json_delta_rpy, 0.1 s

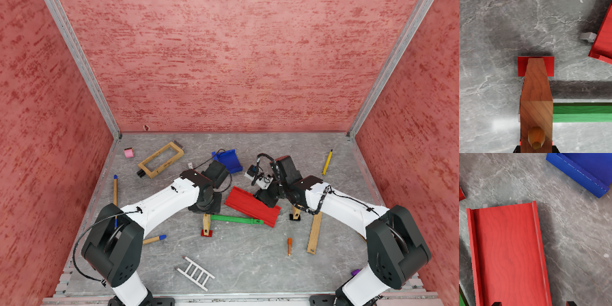R 350 -70 116, 41 45 -79, 82 -57 10, 43. L 295 114 100, 23 -3 -97, -11 -99 0, 16. Camera -101 51 885, 63 -2 -77, -1 -100 1

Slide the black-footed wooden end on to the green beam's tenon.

{"right": {"position": {"x": 0.2, "y": 1.7, "z": -1.0}, "rotation": {"roll": 0.2, "pitch": 0.4, "yaw": 0.9}}, "left": {"grip": 0.00}}
